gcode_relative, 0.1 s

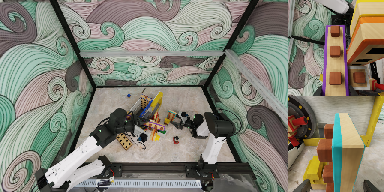R 343 -173 53, 49 85 -18, 87 -50 0, 70. L 185 44 286, 34 -86 -39, -49 19 -85, 31. Camera -116 52 876, 65 1 -76, 0 -100 -1

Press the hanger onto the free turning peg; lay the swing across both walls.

T1 G91 G1 X0.0 Y0.0 Z0.0 A0.0 B0.0 C0.0 S70.3
T2 G91 G1 X0.0 Y0.0 Z0.0 A0.0 B0.0 C0.0 S0.0
